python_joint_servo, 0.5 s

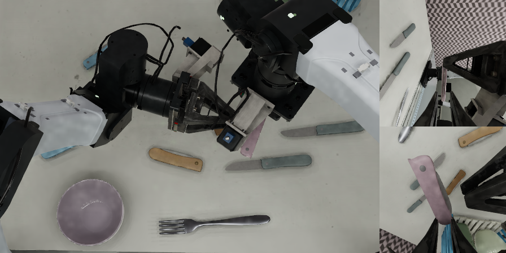R joints 35 103 93 -79 2 -107, 276 -112 150, 4 -1 -100, 58 81 2, 20. L joints -33 111 51 44 72 -75, 254 -56 142, -28 -96 -8, -1 -8 100, 20. Camera -2 -3 853, 32 1 -95, 1 -100 -1
right.servo_j([0.614, 1.795, 1.628, -1.371, 0.036, -1.872])
right.gripper.move(0.020)
left.servo_j([-0.578, 1.945, 0.891, 0.762, 1.260, -1.303])
left.gripper.move(0.020)

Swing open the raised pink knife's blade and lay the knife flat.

right.servo_j([0.603, 1.751, 1.622, -1.396, 0.033, -1.893])
right.gripper.move(0.000)
left.servo_j([-0.602, 2.019, 0.939, 0.937, 1.259, -1.397])
